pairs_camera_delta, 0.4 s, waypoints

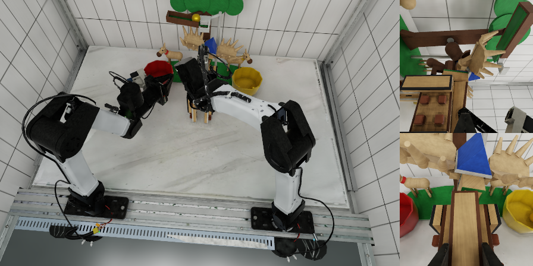R 11 -208 859, 11 -52 85, 99 10 -6, 31. L -103 -198 851, 58 -71 39, 0 -49 -87, 0. Camera 847, 1 -48 -88

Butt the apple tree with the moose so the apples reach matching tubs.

R: position x=-9 y=+10 z=-5 rotation rx=+2.2 ry=-1.4 rz=+0.9 grip=-31 | L: position x=+0 y=+0 z=+0 rotation rx=-0.1 ry=+0.1 rz=+0.2
